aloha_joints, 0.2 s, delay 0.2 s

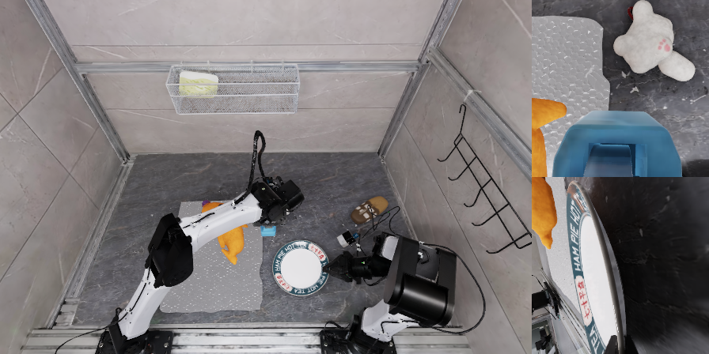R joints -23 90 33 -49 -53 -24, 198 -245 50, 16 80 -58, -5 -57 -82, 4. L joints -54 131 119 -64 -24 -55, 351 -61 115, 46 6 -89, 8 -100 -3, 54. Camera -125 -56 881, 65 0 -76, 0 -100 0
[-0.936, 2.290, 2.078, -1.123, -0.418, -0.956, 0.57, -0.401, 1.567, 0.568, -0.857, -0.921, -0.413, 0.04]

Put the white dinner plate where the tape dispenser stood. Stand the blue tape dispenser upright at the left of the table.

[-0.729, 1.856, 1.696, -1.049, -0.362, -0.726, 0.14, -0.218, 1.238, 0.651, -0.508, -0.909, 0.468, 0.00]
